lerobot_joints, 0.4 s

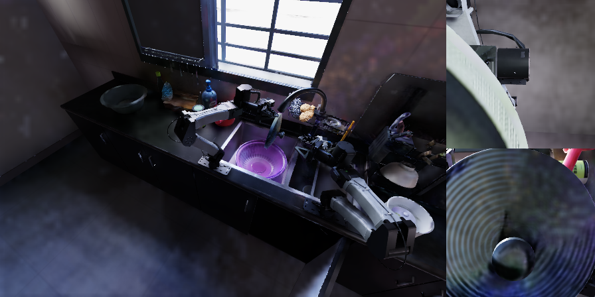R joints 36 26 18 6 -36 89, 140 -86 452, 31 95 -3, -2 -3 -100, 65. L joints -28 53 47 2 62 -88, 158 53 552, -1 -100 -3, 2 -3 100, 8. Camera -573 -56 1068, 61 33 -73, 47 -88 -1
{"right_j1.pos": 35.6, "right_j2.pos": 26.4, "right_j3.pos": 18.4, "right_j4.pos": 5.9, "right_j5.pos": -36.3, "right_j6.pos": 89.2, "right_grip.pos": 71, "left_j1.pos": -28.5, "left_j2.pos": 52.7, "left_j3.pos": 47.0, "left_j4.pos": 2.1, "left_j5.pos": 62.0, "left_j6.pos": -88.0, "left_grip.pos": 9}

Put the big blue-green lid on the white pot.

{"right_j1.pos": 38.6, "right_j2.pos": 28.0, "right_j3.pos": 18.3, "right_j4.pos": 8.9, "right_j5.pos": -33.1, "right_j6.pos": 89.8, "right_grip.pos": 70, "left_j1.pos": -29.1, "left_j2.pos": 53.2, "left_j3.pos": 47.1, "left_j4.pos": 2.5, "left_j5.pos": 60.4, "left_j6.pos": -87.8, "left_grip.pos": 0}
